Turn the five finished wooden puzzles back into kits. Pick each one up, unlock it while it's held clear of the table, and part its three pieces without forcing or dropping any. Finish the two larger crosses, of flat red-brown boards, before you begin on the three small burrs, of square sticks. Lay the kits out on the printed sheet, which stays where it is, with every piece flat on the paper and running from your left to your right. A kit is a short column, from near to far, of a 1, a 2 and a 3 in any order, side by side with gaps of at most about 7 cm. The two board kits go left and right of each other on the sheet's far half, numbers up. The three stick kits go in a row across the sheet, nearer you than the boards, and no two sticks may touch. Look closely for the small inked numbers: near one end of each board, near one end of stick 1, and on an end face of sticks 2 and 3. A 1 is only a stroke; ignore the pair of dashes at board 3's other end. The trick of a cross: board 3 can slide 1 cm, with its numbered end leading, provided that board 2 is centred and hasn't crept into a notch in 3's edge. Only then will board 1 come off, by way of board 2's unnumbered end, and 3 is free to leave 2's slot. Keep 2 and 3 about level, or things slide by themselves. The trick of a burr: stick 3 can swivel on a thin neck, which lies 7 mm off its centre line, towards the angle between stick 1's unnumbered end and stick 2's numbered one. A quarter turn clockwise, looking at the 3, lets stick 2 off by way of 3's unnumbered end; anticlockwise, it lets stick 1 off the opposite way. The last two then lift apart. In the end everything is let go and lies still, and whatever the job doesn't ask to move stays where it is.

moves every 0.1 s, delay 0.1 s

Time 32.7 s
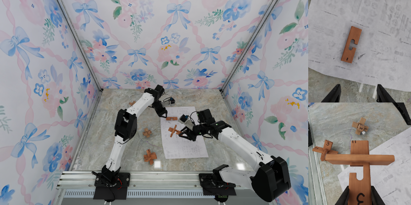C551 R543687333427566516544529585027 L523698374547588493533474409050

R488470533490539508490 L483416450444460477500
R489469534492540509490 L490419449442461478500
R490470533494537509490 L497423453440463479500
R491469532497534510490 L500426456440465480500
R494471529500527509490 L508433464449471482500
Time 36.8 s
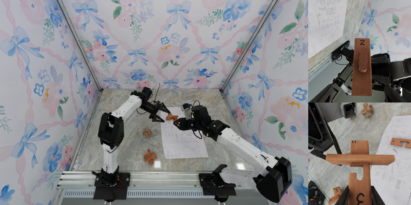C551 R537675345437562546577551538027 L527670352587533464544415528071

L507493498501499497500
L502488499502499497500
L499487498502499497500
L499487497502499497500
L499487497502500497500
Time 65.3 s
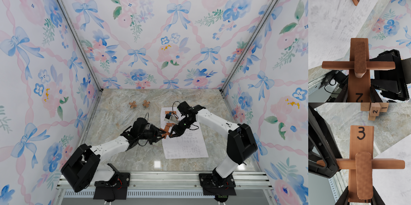C551 R530695332438574475540558571027 L523687333591539517526418551027

L501500502
hold
hold
L501499501500499501521
L501499501500499501521
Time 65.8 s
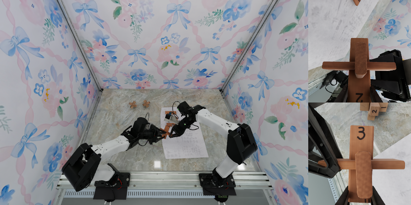C551 R530695332438574475540558571027 L523688333590539516527418551030

L500499501500499500515
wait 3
L497500498
L494498498
L486495496
L479491494
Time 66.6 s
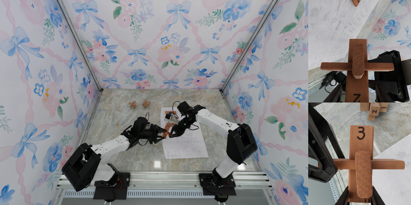C551 R530695332438574475540558571027 L522687334590540517526418551047

L477490492505503501500
L479494490509506502500
R501498501500502501490 L484500492522511505500
R503497502499505502490 L489503494535515507500
R505493504497511505490 L491503496549518509500
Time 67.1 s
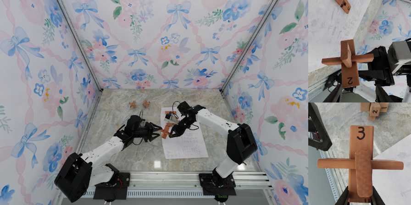C551 R530695332437574475540558571027 L515682335590538522528412538047

R508491505495516507490 L492500498560520510500
R513485507492522511490 L492494500568520510500
R514481509491526514490 L494488501572520511500
R514478511489528516490 L499486503575519512500
R513477512488528518490 L505485506576517512500
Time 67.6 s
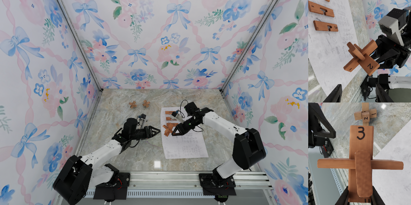C551 R535692334426565485549568555027 L512684335590534527542415468047

R513475513486527520490 L516488511576515513500
R514475514486525522490 L526491515575512514500
R513476513487521521490 L535493516565509512500
R511477511489518519490 L538489517556506509500
R507480507492512515490 L530483516541503504500
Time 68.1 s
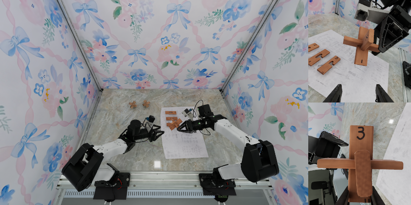C551 R542684339411546504545586525027 L520687338591526532539472412047

R505484505494509512490 L523477515529501499500
R502489504497505508490 L512478509519499497500
R501494502499503505490 L507485504511500497500
R501496501501502503490 L503489501507500498500
R501498500 L503492500505500498500
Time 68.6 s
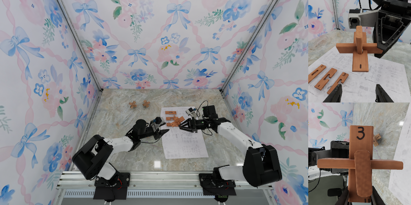C551 R543680341407536509537592514027 L526684343591519536537498407047

R502499499 L503493500504500498500
R502499500 L503493500503501498500
R502498500 L502495499
L502497499
L501498499
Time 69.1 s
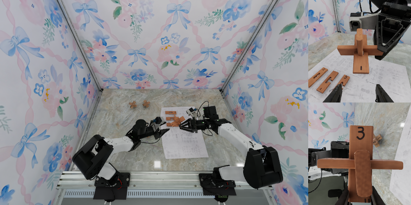C551 R543679341407534510536592514027 L527683343591517537538500407047

hold
hold
hold
L504501500501499501500
L508501501503499501500
L515502504504498502500
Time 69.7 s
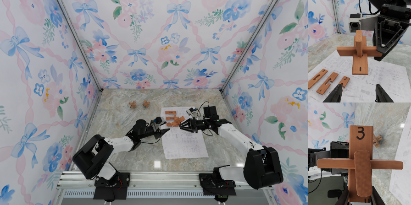C551 R543679341407534511535592515027 L528682343592516537537501407047

L518502508505496502500
L520501511505496501500
L519501513504496500500
L513501513502496500500
L509500510501497500500
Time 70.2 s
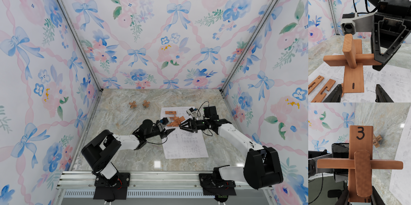C551 R543679341407534511535592515027 L536684344591516537537506407047

L503499506
L501499504
L499501503
L499501503
L499502502
L499502502
L499501502
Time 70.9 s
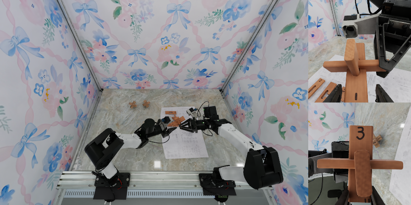C551 R543679341407534511535592515027 L538683346591515539538507408047

hold
hold
L499501500500499500478
L500501500500500500478
L500501500500500500488
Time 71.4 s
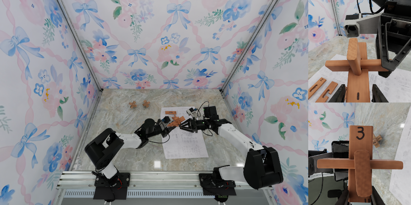C551 R543679341407534511535592515027 L538684347590515540539507408033

hold
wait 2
L500501499500500500489
L500501499500500500489
L500501499500500500490
hold
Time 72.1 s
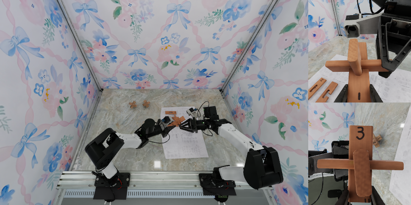C551 R543680341407534511535592515027 L538684347590515540539507408027

hold
L500501496495504498490
L501501493491507496490
L502500491491507496490
L503500489493505497490
L502500492495503498490
L502500491496502499490
L502500490497502499490
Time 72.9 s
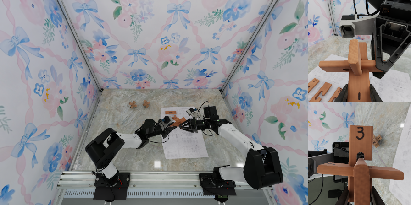C551 R544680341407534511536592514027 L539683345592515535536501407027

L502500490497502499490
L502503492497502499490
L502505493497503499490
L502506493498503499490
L503508494498503500490
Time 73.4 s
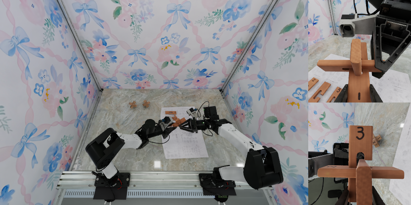C551 R544680341407534511536592514027 L539684344592515536536500407027

L504509495498503500490
L503508495498503500490
L503509496498503499490
L503508496498503499490
L503507496498502499490
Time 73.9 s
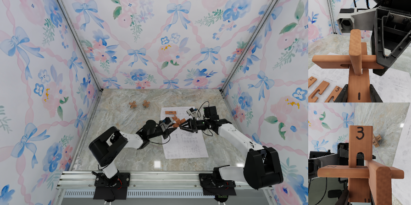C551 R544680341407534511536592514027 L540687345592515535536500407027

L503507497498502499490
L503507498
L502506499
L502506500
L502506501
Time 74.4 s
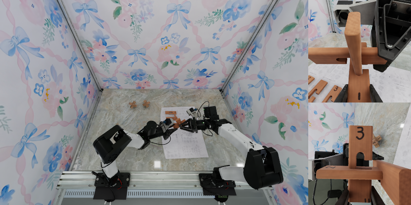C551 R544680341407534511536592515027 L541690345592515535535500406027

L502506501
L503506500
L503506500
L503506500
L504507500
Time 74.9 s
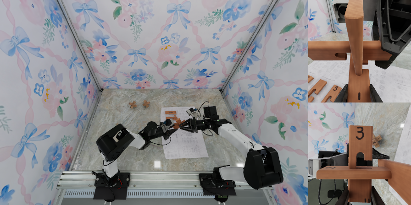C551 R544680341407534511536592515027 L542692345593515535535500406027

L504508500
L504507500
L504506501
L504506501
L504505501
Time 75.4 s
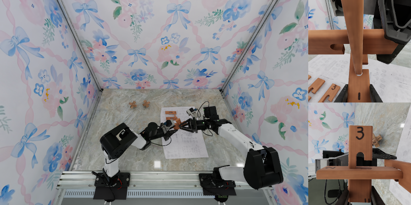C551 R543680341407534511535592515027 L543696345593515534535500406027

L504501501
L503496501
L503494501
L503495501
L503495501
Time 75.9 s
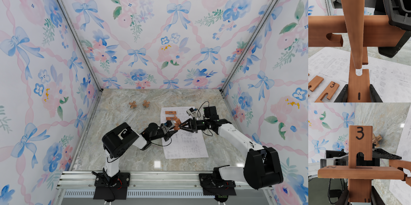C551 R543679341407534511535592515027 L543697345593516534535499406027

L502496500
L501498500
hold
hold
L498504498
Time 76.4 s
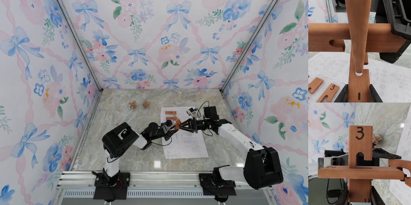C551 R543679341407534511535592515027 L544696346593515534535498406027

L496507497
L491513498500501502490
L486519499499502503490
R503501499500500499490 L486521508498505508490
R506502497 L487521519498508512490
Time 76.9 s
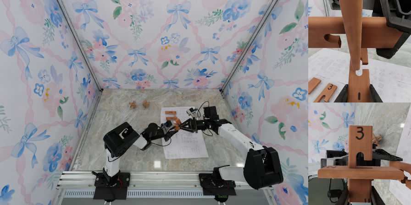C551 R543680341407534511535592515027 L543698345594515531532498405027

R515505492501499497490 L497516532499511517490
R522507488502499495490 L507514538498515521490
R523509480503497492490 L518521539497518524490
R520509474505495490490 L522534536494518528490
R509512473507493487490 L527546531492518529490
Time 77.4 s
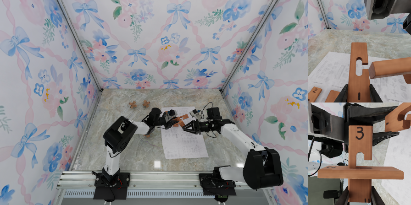C551 R550682338408539511540590517027 L548695364594526521520507402027

R501515475507492485490 L528551526491517529490
R490516481506493486490 L526550521492515526490
R483518484504494487490 L525547516493513524490
R485515491501497491490 L517546507492511521490
R489511499501501493490 L513545499492510518490
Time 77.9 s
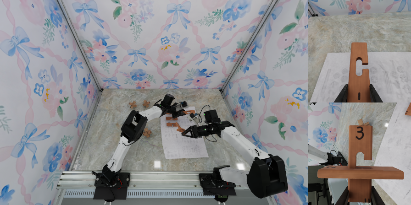C551 R547686330414551506550581532027 L565704382587548508503510401027

R495507503500503496490 L502549490491507516490
R499506502499503497490 L495551489490504514490
R501504500498502498490 L490547489491502512507
R501503499 L491540492493502509500
R501503498 L493528494495501507500
